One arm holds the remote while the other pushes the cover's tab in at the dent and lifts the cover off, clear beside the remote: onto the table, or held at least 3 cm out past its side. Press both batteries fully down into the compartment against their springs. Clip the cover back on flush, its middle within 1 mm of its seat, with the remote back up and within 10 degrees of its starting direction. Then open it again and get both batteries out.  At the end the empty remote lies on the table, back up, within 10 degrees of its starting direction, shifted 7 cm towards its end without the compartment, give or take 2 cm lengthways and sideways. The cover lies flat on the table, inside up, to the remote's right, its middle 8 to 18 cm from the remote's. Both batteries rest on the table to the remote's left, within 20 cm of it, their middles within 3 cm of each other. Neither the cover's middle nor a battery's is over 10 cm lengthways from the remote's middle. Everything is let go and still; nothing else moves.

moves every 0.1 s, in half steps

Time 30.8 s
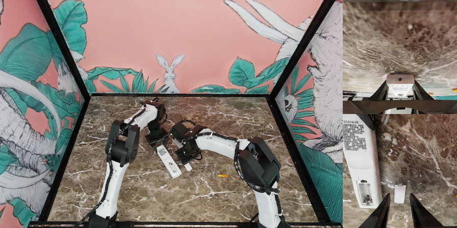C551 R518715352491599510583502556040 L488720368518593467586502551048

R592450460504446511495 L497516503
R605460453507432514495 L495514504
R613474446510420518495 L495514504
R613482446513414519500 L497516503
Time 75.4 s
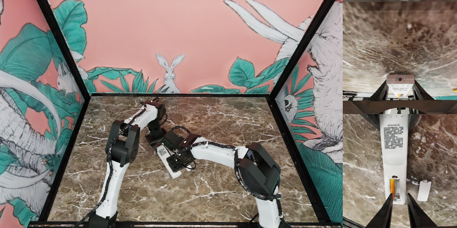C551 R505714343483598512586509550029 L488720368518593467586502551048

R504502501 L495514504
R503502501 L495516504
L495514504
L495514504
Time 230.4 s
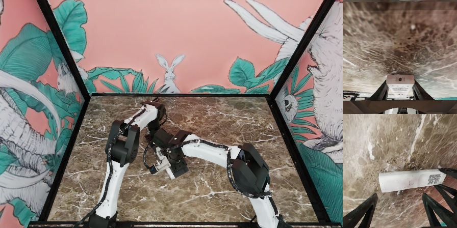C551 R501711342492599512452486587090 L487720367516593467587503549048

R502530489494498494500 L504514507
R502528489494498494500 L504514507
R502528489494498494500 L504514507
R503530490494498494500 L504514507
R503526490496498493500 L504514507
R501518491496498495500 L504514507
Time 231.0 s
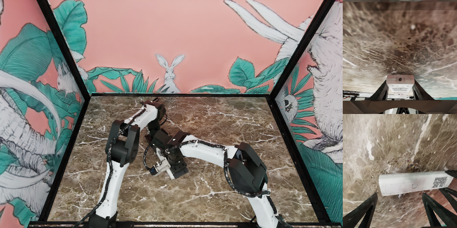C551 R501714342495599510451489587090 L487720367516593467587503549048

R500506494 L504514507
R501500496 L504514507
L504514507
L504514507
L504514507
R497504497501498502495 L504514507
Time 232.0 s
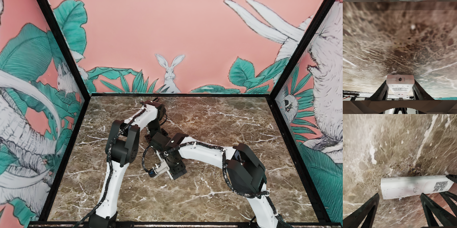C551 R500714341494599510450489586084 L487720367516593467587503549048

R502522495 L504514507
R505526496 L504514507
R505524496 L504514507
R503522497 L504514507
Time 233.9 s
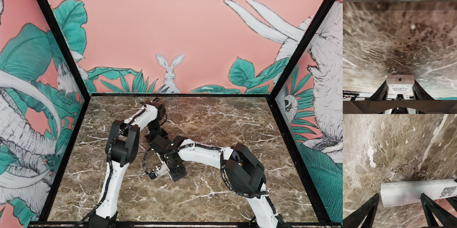C551 R500718340494599510450489586082 L487720367516593467587503549048

R500500500500500500495 L504514507
R502500499500500500494 L504514507
R502500499499500498494 L504514507
R501500497497500499494 L504514507
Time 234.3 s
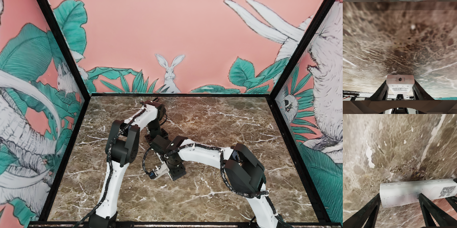C551 R500718340494599510450488586076 L487720367516593467587503549048

R503500497497500499494 L504514507
R503500497497500499495 L504514507
R501500497498500501495 L504514507
R501498497500500500507 L504514507
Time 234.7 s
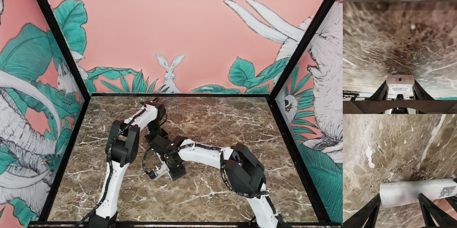C551 R500718340494599510450488586076 L487720367516593467587503549048

R499496498503500501500 L504514507
R499494498505500502500 L504514507
R501494497508500504500 L504514507
R503494497510500505500 L504514507
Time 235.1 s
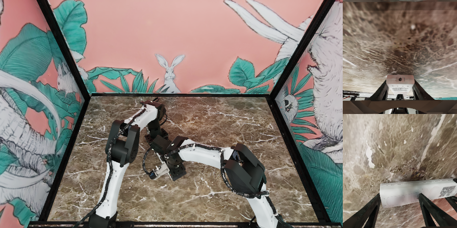C551 R500718340493599511450487586076 L487720367516593467587503549048

R503492497513500506500 L504514507
R503492497515500507500 L504514507
R503490497517500507500 L504514507
R501492497515500506500 L504514507
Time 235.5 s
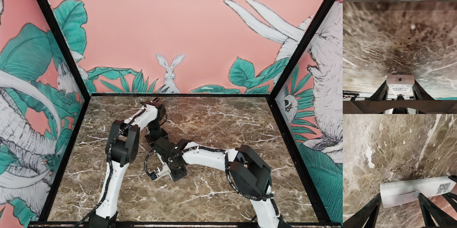C551 R500718340489598516451480585075 L487720367516593467587503549048

R502492499511500502500 L504514507
R503494497508500499500 L504514507
R503494497 L504514507
R503494497 L504514507
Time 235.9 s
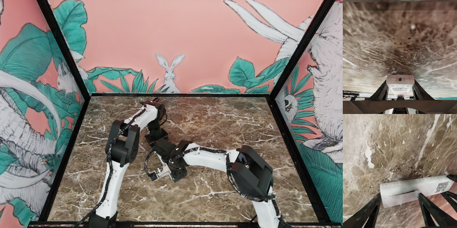C551 R500718340488598518451479585075 L487720367516593467587503549048

R503494497 L504514507
R503496497 L504514507
R503496497 L504514507
R503496497 L504514507
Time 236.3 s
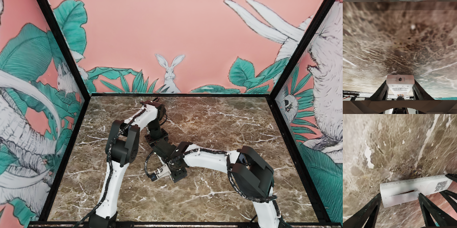C551 R500717340488597520451477584075 L487720367516593467587503549048

R503496497 L504514507
R503496497 L504514507
R502496499 L504514507
R502496499 L504514507
L504514507
L504514507
L504514507
L504514507
L504514507
L504514507
R500496500498500501515 L504514507
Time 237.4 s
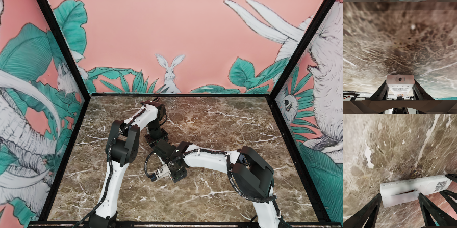C551 R500717340489597520451477584078 L487720367516593467587503549048

R500498500498500501515 L504514507
R498496501501500502510 L504514507
R494496506 L504514507
R494496506 L504514507
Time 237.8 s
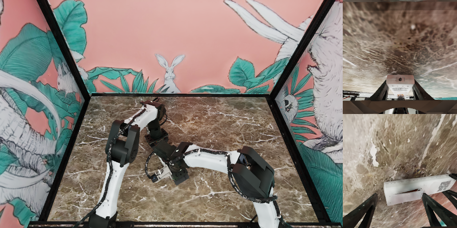C551 R501717339490598519450479584090 L487720367516593467587503549048

R494498506 L504514507
R492498507 L504514507
R493496509 L504514507
R493488509 L504514507
R493480509 L504514507
R492468507 L504514507
R493456504 L504514507
R494458506499508504500 L504514507
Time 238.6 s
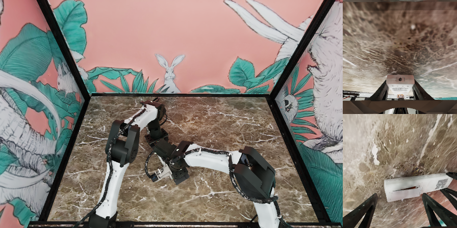C551 R501716339490598519450479584090 L487720367516593467587503549048

R492468507498518507500 L504514507
R487478511498540511491 L504514507
R484484514495558516491 L504514507
R481486517495578521488 L504514507
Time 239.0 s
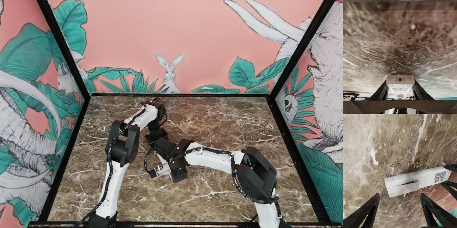C551 R501713338490598518466479592080 L487720367516593467587503549048

R477486519493592523493 L504514507
R477490519491600524490 L504514507
R475494519490604525493 L504514507
R477500519490606525489 L504514507
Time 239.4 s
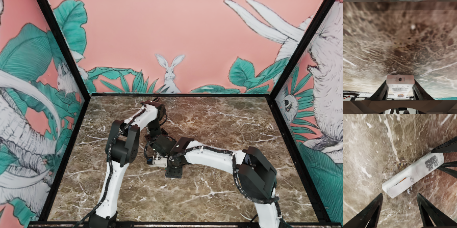C551 R500709340488597520511481598067 L487720367516593467587503549048

R479508518487608524493 L504514507
R479514518487608524490 L504514507
R479516518487608524493 L504514507
R479516520488600521491 L504514507
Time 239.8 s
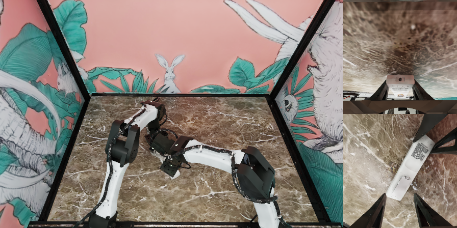C551 R499709341488597520558490581055 L487720367516593467587503549048

R480516522488594521494 L504514507
R483520525491574518495 L504514507
R488524525494558513500 L504514507
R490524527497538510500 L504514507
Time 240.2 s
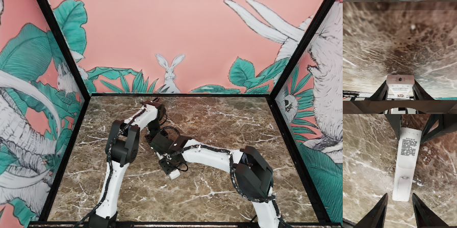C551 R498710342488597520581498558049 L487720367516593467587503549048

R490524527500524506500 L504514507
R490520527501516504500 L504514507
R489520523501510504500 L504514507
R488520521501508504500 L504514507
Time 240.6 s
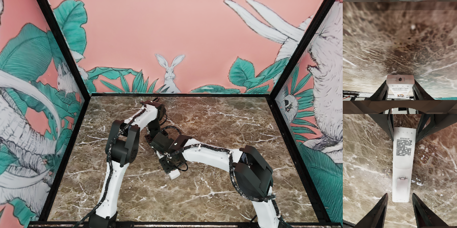C551 R499710343488597520585499553049 L487720367516593467587503549048

R486520520503506503500 L504514507
R486520520503506503500 L504514507
R488520519503506501500 L504514507
R489516517 L504514507
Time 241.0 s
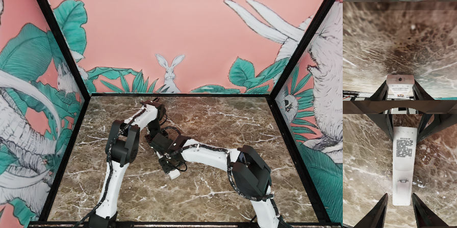C551 R498712343489597520586499552049 L487720367516593467587503549048

R491506516 L504514507
R491494511 L504514507
R494490508 L504514507
R499494504 L504514507
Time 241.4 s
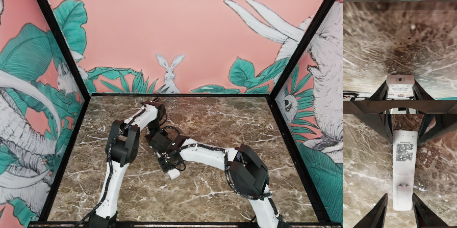C551 R497713345488597521586500551049 L487720367516593467587503549048

R503496501 L504514507
R503496501 L504514507
L504514507
L504514507
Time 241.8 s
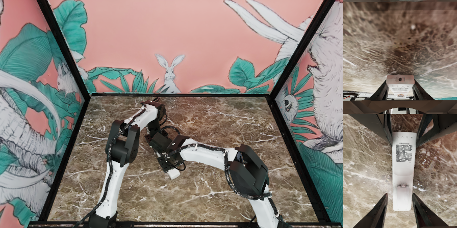C551 R497713345488597521586500551049 L487720367516593467587503549048

L504514507
L504514507
R505502502 L504514507
R508506506 L504514507
R509510507 L504514507
R508516504 L504514507
R504518501 L504514507
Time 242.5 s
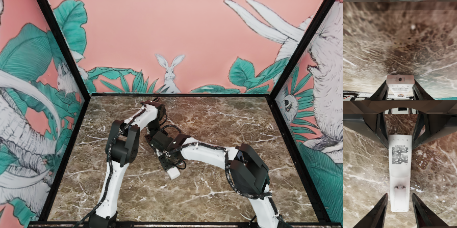C551 R498713347488597522587500549049 L487720367516593467587503549048

R503522497 L504514507
R506522494497498497495 L504514507
R507522491497498497495 L504514507
R507522491497498497492 L504514507
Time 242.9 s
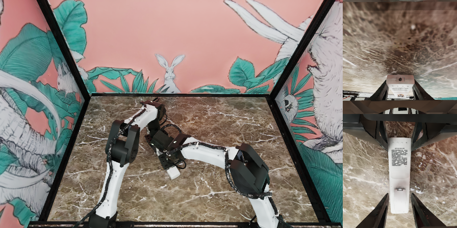C551 R497713348487597523587500549044 L487720367516593467587503549048

R507522491497498497492 L504514507
R507522491497498497492 L504514507
R506518492497498497492 L504514507
R502512495497498499492 L504514507
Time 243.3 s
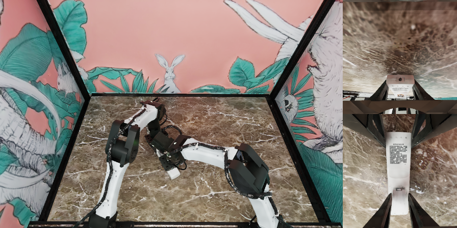C551 R498714347488597522587500549032 L487720367516593467587503549048

R499506498497498499492 L504514507
R499506498497498499492 L504514507
R501506497497498499492 L504514507
R504504499499500498494 L504514507
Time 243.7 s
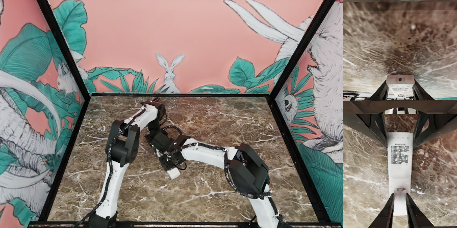C551 R498715347487597522587500549024 L487720367516593467587503549048

R504504499499500498495 L504514507
R504504499499500498495 L504514507
R504504499499500498506 L504514507
R504504499 L504514507
R504504499 L504514507
R504504499 L504514507
R504504499 L504514507
R504504499 L504514507
R504504499 L504514505
R504504499 L504514507
R504504499 L504514507
R504504499 L504514507
R503504497 L504514507
R503504497 L504514507
R504504499 L504514507
R504504499 L504514507
R504504499499500498514 L504514507
R501504497499500498510 L504514507
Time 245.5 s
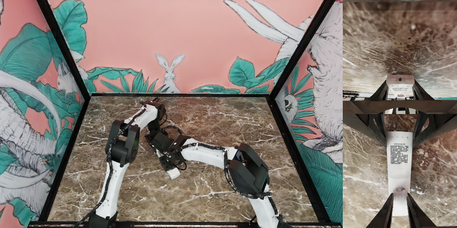C551 R498715347488597522587500550028 L487720367516593467587503549048

R501502497497500499506 L504514507
R496496499 L504514507
R497498499 L504514507
R497496499 L504514507
R497498499 L504514507
L504514507
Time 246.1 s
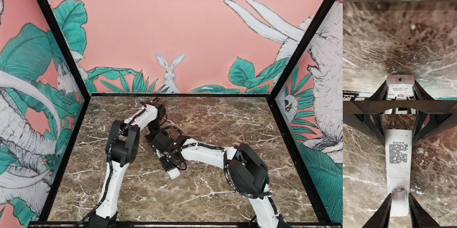C551 R499715347489597521587499550034 L487720367516593467587503549048

L504514507
L504514505
L504514507
L504514507
L504514507
L504514507
L504514507
L504514507
L504514507
L504514507
L504514507
L504514507
L504514507
L504514507
L504514507
R498498501503500501495 L504514507
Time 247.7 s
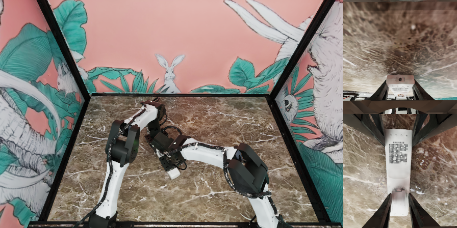C551 R499716347489597521587500550033 L487720367516593467587503549048

R498498501503500501495 L504514507
R498498501502500499492 L504514507
R500498500502500499492 L504514507
R501498502502500499492 L504514507
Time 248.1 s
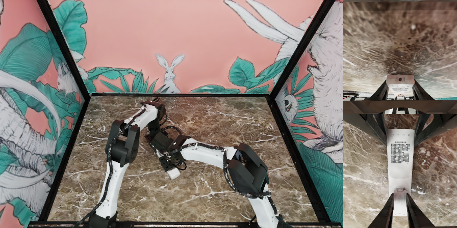C551 R498716346488597520587500550025 L487720367516593467587503549048

R503498503502500499494 L503514508
R503498501502500499495 L504514507
R503498501502500499495 L504514507
R501498502502500499506 L504514507
L504514507
L504514505
L504514505
L504514507
L504514507
L504514507
R501496504500500500509 L504514507
R499494504 L504514507
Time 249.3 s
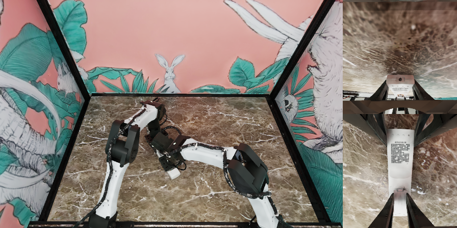C551 R498715346488597521587500550024 L487720367516593467587503549048

R498492507 L503514508
R497492510 L504514507
R494490515 L504514507
R493490517 L504514505
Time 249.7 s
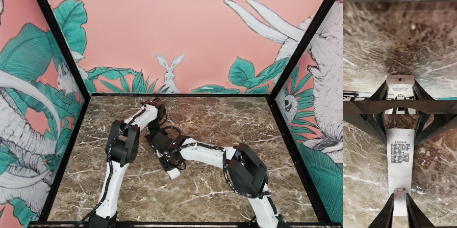C551 R498716346489597520587499550025 L487720367516593467587503550048

R491490518 L504514505
R489488518 L504514507
R489488517 L504514507
R489488517504500505500 L504514505
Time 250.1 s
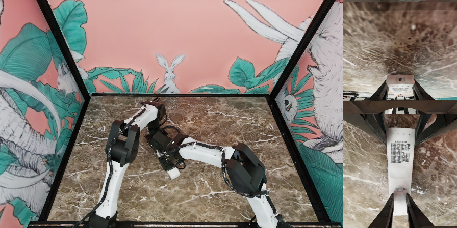C551 R498715346490598519586499550025 L487720367516593467587503550048

R489488517504500505500 L504514507
R489488517504500505500 L504514507
R489488517504500505500 L503514508
R489490517504502507500 L503514508
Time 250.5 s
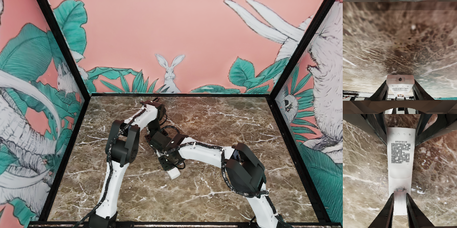C551 R498715346491598519586498551025 L487720367516593467587503550048

R488490515504502507500 L504514507
R488490515504502507500 L504514507
R488490515504502507500 L504514505
R490490514504502507500 L504514507
R494498502 L504514505
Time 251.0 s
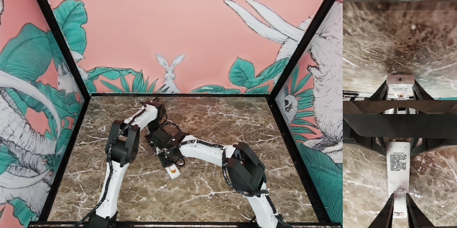C551 R497714350488597522587500549025 L487720367516593467587503550048

R500504487 L504514505
R501504485 L504514507
R501506485 L502514506
R502506487 L502514506
R502506487 L504514505
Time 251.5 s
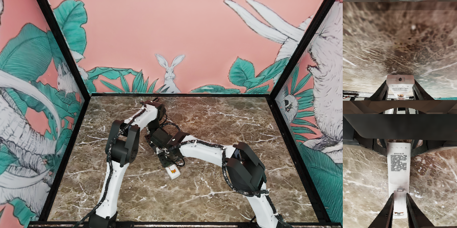C551 R497714350487597522587500549025 L487720367516593467587503550048

R503506490 L504514505
R506504492 L504514507
R504502494 L504514507
R503500497 L504514505
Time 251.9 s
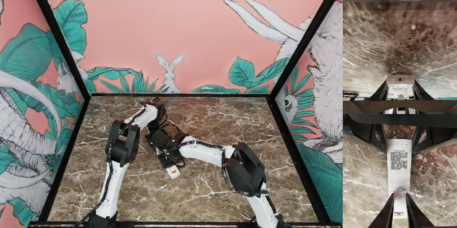C551 R497714349488597522587499550024 L487720367516593467587503550048

L504514505
L504514507
L504514505
L502514506
L504514507
L504514505
L504514507
L504514505
L504514505
R500496500500500500505 L502514506503498501505
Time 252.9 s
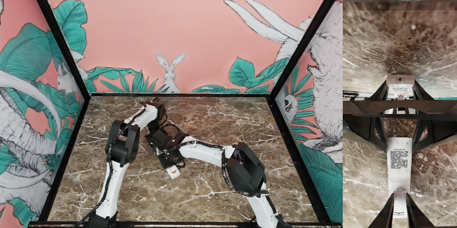C551 R497715349488597521587500550024 L487720367516593467587503550048

R500494500 L504514505
R498488501 L504514507
R499482503 L503514508
R499470498 L504514507
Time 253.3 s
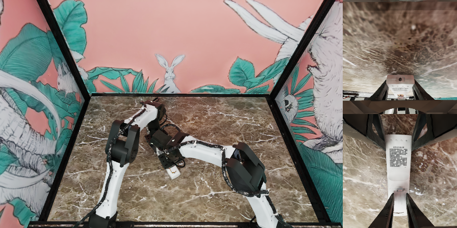C551 R498714348490598520587499550024 L487720367516593467587503550048

R501460496 L504514505
R502462493503494508500 L503504503499498498500
R501462496503488516500 L502492499498496494500
R502462495503474528500 L502492499498496494519
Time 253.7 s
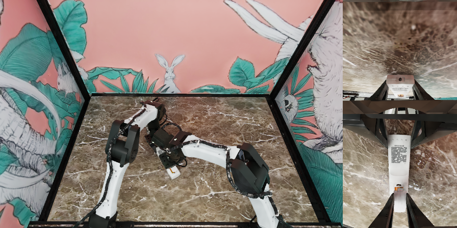C551 R499711346487597519586502552024 L487720368516593467587503550051

R505468496502464537500 L502494499498496494519
R500462500506452549500 L501490496496496495517
R492452507511446557500 L504490492494498496505
R480442505518440566500 L506480492496498495505
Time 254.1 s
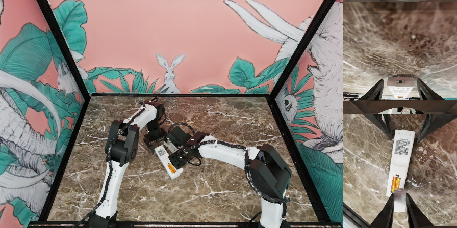C551 R504707344467593513574518565024 L486721368516593468586502550070

R473436503522438569500 L508470493496498495500
R473432501527438571500 L508452493
R472430499532440574500 L508434493
R475428496536442574500 L507424491494498496500
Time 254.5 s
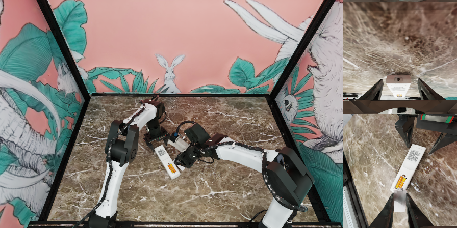C551 R505701344439579507549532581024 L487718370517594470586500550072

R477424495539446577500 L505422484493498498500
R478418497544450580500 L503434472493504492500
R480414496549452580500 L504448463495510485500
R484410495553456581500 L510446454504526469500
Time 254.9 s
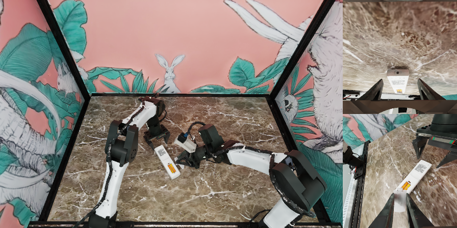C551 R506696343419558502526533591024 L487716370517594470587500549072

R485406494556460582500 L517436452515538452500
R491406493557466580500 L527414461530550435500
R493406492558470577500 L537404472543556422500
R496418493549478563500 L540406476552560418495
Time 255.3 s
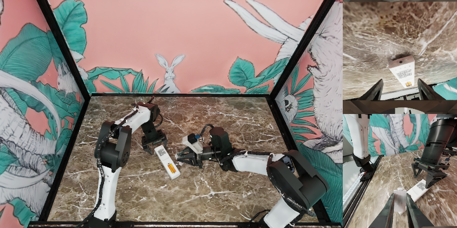C551 R505686342403523499503517598024 L486713362531591471593477527071

R496436493540482550500 L543414472556562417495
R498454494529488534500 L546416474560562418500
R501466496520492523500 L547414477565562418500
R503482497513496514500 L547412477571560418500
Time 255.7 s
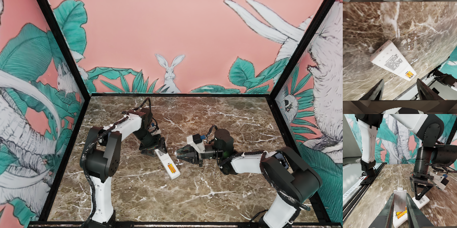C551 R505680341400508495496505600024 L489709356552583479584446493068

R504492499509498507500 L547408477576558419500
R504500499506498504500 L545406476581556421500
R504504499 L546404480585554422500
R502506499 L544404481590550423500
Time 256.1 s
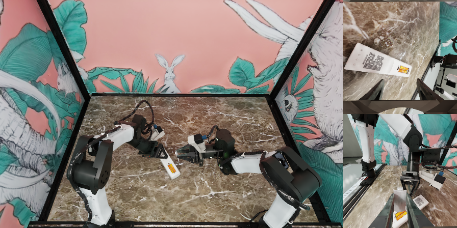C551 R505679341400506495495503600024 L492705350571570488560432457068

R502506499 L543402479592548424500
L541400477597544426495
L540396480602540427495
L540394480606536427500
